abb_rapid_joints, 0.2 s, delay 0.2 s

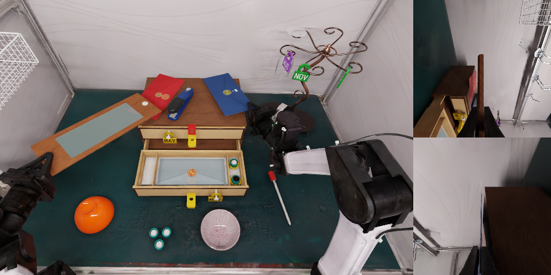R joints 12 112 52 56 -10 89, 516 -170 166, 93 35 -6, -5 -3 -100, 3. L joints 37 32 13 14 41 -84, 265 364 221, 99 -7 -7, 6 -5 100, 6. Camera -20 -4 688, 61 -3 -79, 0 -100 3
T_ROB_R: MoveAbsJ [12.0,111.6,52.3,56.1,-9.7,89.3], vmax, fine, tool0;
T_ROB_R: g_MoveTo 3.1;
T_ROB_L: MoveAbsJ [37.1,31.5,13.5,13.7,41.4,-84.2], vmax, fine, tool0;
T_ROB_L: g_MoveTo 5.9;

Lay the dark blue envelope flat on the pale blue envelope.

T_ROB_R: MoveAbsJ [8.4,85.5,45.7,21.3,-24.9,74.7], vmax, fine, tool0;
T_ROB_R: g_MoveTo 0.0;
T_ROB_L: g_MoveTo 0.0;
